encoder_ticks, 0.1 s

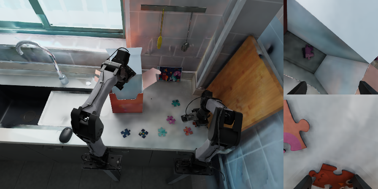R joints -12 96 52 -45 1 -111, 264 -301 13, 1 -1 -100, 99 16 1, 59. L joints -16 95 99 -65 1 -63, 389 140 246, 46 -14 -88, 63 -65 43, 74. Camera -171 42 967, 54 1 -84, 5 -100 2
1914,3138,2644,1532,2063,790,59,1867,3128,3176,1311,2061,1327,74

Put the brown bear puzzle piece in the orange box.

1912,3140,2641,1526,2059,788,52,1805,3057,3134,1313,1978,1384,75
